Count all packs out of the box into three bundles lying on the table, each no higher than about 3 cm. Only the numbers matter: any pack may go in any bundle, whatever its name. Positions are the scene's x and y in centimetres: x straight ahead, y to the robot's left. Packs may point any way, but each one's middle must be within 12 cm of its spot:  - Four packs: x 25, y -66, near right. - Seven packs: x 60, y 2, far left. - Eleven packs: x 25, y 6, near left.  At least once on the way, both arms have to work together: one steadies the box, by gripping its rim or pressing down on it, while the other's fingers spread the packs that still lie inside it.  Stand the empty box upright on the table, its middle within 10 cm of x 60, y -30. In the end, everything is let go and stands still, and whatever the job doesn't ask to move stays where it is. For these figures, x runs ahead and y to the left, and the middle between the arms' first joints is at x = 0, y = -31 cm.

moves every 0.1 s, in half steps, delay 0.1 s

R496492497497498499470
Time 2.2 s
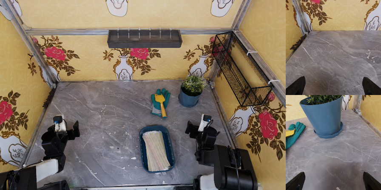C550 R578702370509537592598512486092 L400692367491526596600504508092

R493482495493496499470
R484460491485490497483
R477440492479486495500
R463434482464480492500
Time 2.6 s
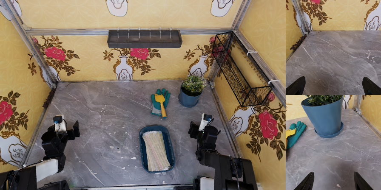C550 R577695369508539592599511487062 L400692367491526596600504508092

R445448466448474492500
R423482444434470493500
R414508426429470491500
R400536409424470490500
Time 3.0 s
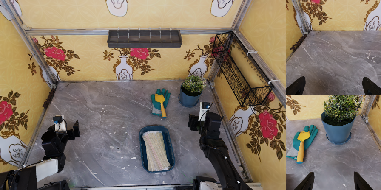C550 R569681369498550586600506499062 L400692367491526596600504508092

R395542400426472486500
R396534398430474484500
R401528399431478483500
R406522403433482482500
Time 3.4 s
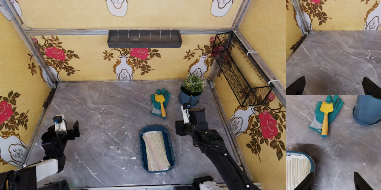C550 R545684356484578560598503521062 L400692367491526596600504508092

R407516405438484482500
R416512409442486482500
R423508414446488484500
R442504427453490485500
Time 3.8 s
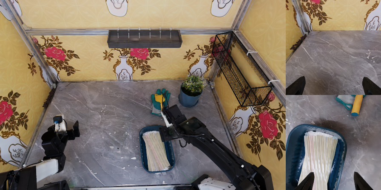C550 R528686346483592536594504534062 L400692367491526596600504508092

R451502436459492488500
R469500448470494491500
R479498457476496493500
R493496470484500495500
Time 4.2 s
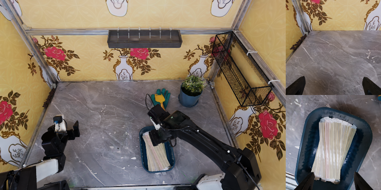C550 R519687339486597519592505539062 L400692367491526596600504508092

R498494480489500497500
R503496485494502497500
R502494487
R501494490
